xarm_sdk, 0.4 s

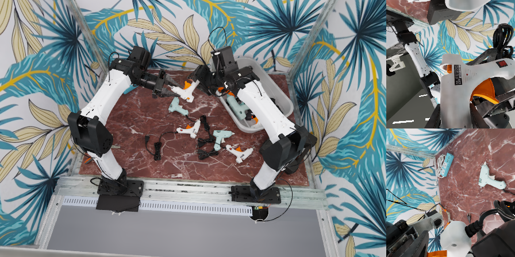R 363 -8 331, 43 66 -62, -11 -64 -76, 58. L 302 49 344, -15 -95 -27, 91 -24 34, 29. Camera -188 -31 951, 48 2 -88, 5 -100 0
right.set_servo_cartesian([362.9, -8.2, 331.5, -128.9, -11.4, -23.8])
right.set_gripper_position(533)
left.set_servo_cartesian([302.3, 49.2, 343.8, 128.5, 64.2, 26.8])
left.set_gripper_position(268)

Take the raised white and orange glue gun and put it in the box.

right.set_servo_cartesian([361.9, -9.2, 327.3, -129.5, -11.3, -23.8])
right.set_gripper_position(541)
left.set_gripper_position(0)
